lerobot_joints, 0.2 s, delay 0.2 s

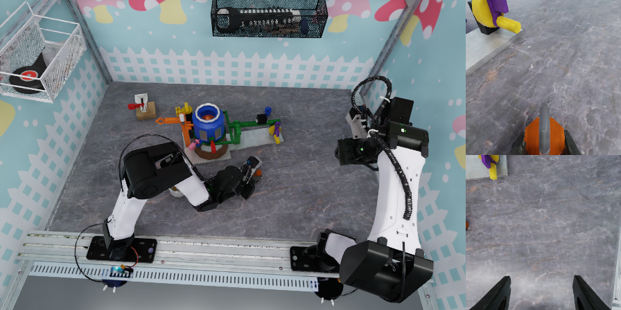R joints -16 62 70 -72 -12 -22, 237 -337 230, 48 8 -87, 14 -99 -1, 55. L joints -60 121 44 52 -13 -5, 275 -98 16, 64 -65 -41, -72 -70 0, 28. Camera -198 -32 845, 56 2 -83, 5 -100 1
{"right_j1.pos": -16.4, "right_j2.pos": 61.8, "right_j3.pos": 70.4, "right_j4.pos": -71.7, "right_j5.pos": -12.3, "right_j6.pos": -21.6, "right_grip.pos": 59, "left_j1.pos": -60.3, "left_j2.pos": 120.7, "left_j3.pos": 43.9, "left_j4.pos": 52.4, "left_j5.pos": -13.3, "left_j6.pos": -5.4, "left_grip.pos": 30}

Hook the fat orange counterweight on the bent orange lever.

{"right_j1.pos": -16.4, "right_j2.pos": 61.8, "right_j3.pos": 70.4, "right_j4.pos": -71.7, "right_j5.pos": -12.3, "right_j6.pos": -21.6, "right_grip.pos": 60, "left_j1.pos": -63.0, "left_j2.pos": 99.6, "left_j3.pos": 32.6, "left_j4.pos": 43.0, "left_j5.pos": -16.2, "left_j6.pos": -6.7, "left_grip.pos": 0}
